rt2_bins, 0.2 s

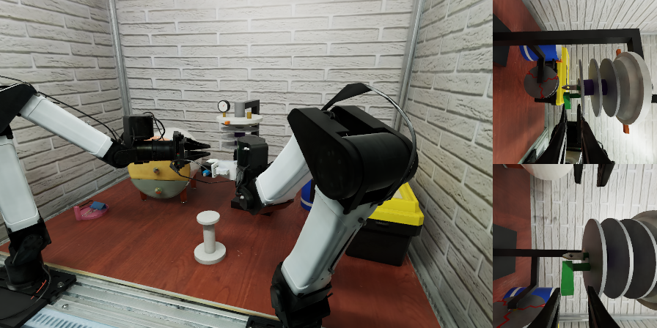R 329 -120 238, 95 30 2, -3 3 100, 28. L 337 4 252, 45 -89 -4, 1 -5 100, 16. Camera -350 -300 462, 92 24 -32, 25 -97 0

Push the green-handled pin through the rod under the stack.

0 115 125 128 129 127 129 176 124 146 124 140 121 133 210
